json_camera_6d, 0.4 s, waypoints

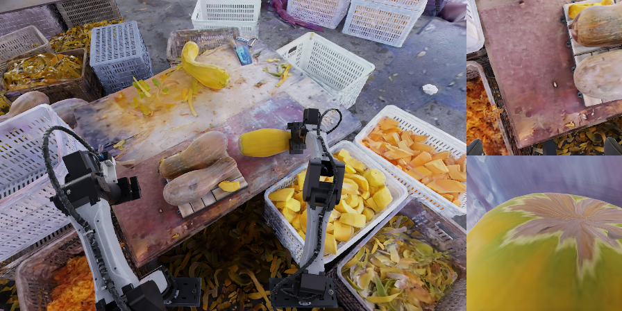R 253 -72 1098, -22 2 97, 6 100 -1, 93. L -331 112 727, -8 14 99, 96 -26 11, 93. Camera 927, -3 -56 -83
{"right": {"position": [0.253, -0.072, 1.098], "rotation": [0.973, -0.058, 0.225, 0.062, 0.998, -0.011], "gripper": 0.093}, "left": {"position": [-0.331, 0.112, 0.727], "rotation": [-0.275, -0.955, 0.115, 0.959, -0.262, 0.111], "gripper": 0.093}}

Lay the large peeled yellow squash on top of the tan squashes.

{"right": {"position": [0.255, -0.068, 1.100], "rotation": [0.974, -0.045, 0.223, 0.050, 0.999, -0.020], "gripper": 0.093}, "left": {"position": [-0.331, 0.112, 0.727], "rotation": [-0.275, -0.955, 0.114, 0.959, -0.262, 0.111], "gripper": 0.093}}
